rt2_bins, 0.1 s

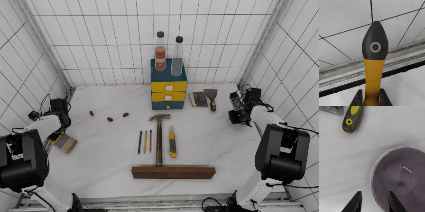R 422 -412 90, 49 -5 -87, 15 -98 14, 36. L 347 507 92, 16 71 -69, 96 -27 -5, 21. Camera -93 -14 805, 64 -1 -77, -2 -100 0

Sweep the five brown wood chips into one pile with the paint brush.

0 128 128 128 128 128 128 156 147 122 131 122 124 107 255
